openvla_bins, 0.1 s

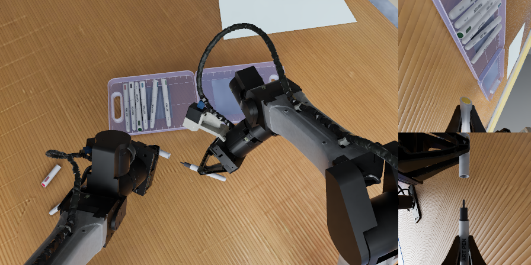R 11 74 753, -66 56 50, 34 -37 86, 11. L -95 41 774, 33 -33 88, 26 -87 -43, 12. Camera 798, 0 -39 -92

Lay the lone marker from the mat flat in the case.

128 128 128 128 128 128 0 129 128 128 128 128 129 0
